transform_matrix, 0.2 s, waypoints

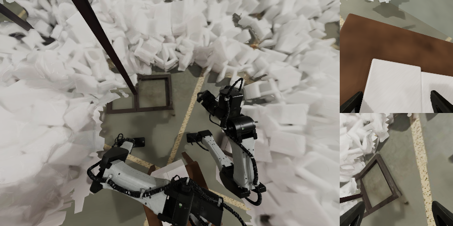R 225 -229 274, 64 10 -76, -49 -71 -51, 93. L -245 -77 315, -73 -10 -68, -38 88 27, 93. Camera 74 -6 772, 17 -5 -98, -8 -100 4
right matrix: 0.587 -0.490 0.644 0.225 -0.698 -0.710 0.097 -0.229 0.410 -0.506 -0.759 0.274; gripper: 0.093
left matrix: -0.570 -0.376 -0.731 -0.245 -0.455 0.885 -0.101 -0.077 0.685 0.275 -0.675 0.315; gripper: 0.093

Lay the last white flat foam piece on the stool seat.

right matrix: 0.587 -0.501 0.636 0.224 -0.702 -0.706 0.092 -0.228 0.403 -0.501 -0.766 0.273; gripper: 0.094
left matrix: -0.567 -0.377 -0.733 -0.246 -0.445 0.888 -0.113 -0.082 0.693 0.262 -0.671 0.316; gripper: 0.094
